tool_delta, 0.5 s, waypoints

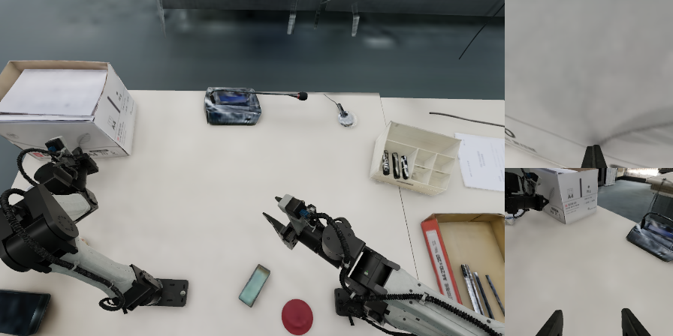R 51 614 149, -74 27 61, 63 0 77, 46. L -562 745 370, -33 29 90, 94 0 34, 0. Camera 835, 0 92 38, 100 0 0

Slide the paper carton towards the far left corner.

R500500500500500500499 L521519520495506503500
